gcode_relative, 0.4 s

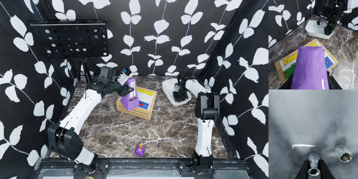R 451 -283 29, 6 1 -100, 4 -100 -1, 22. L 371 87 289, 44 -71 -55, -82 -57 7, 46. Camera -120 63 871, 63 0 -78, 1 -100 1

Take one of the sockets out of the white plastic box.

T1 G91 G1 X-3.8 Y-0.1 Z61.2 A0.0 B-0.1 C0.0 S11.6
T2 G91 G1 X-35.8 Y75.0 Z-9.9 A0.3 B-0.4 C18.2 S25.4
